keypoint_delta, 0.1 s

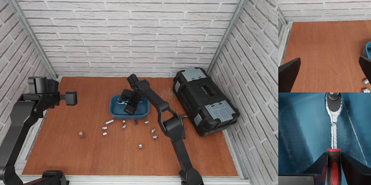R -39 833 566, -29 95 14, 35 -3 94, 16. L -360 602 467, 1 64 77, 100 1 -1, 86. Camera 883, 1 78 63, 100 -1 0

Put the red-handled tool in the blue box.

R498515503509501511497502480 L500500500500500500500500500
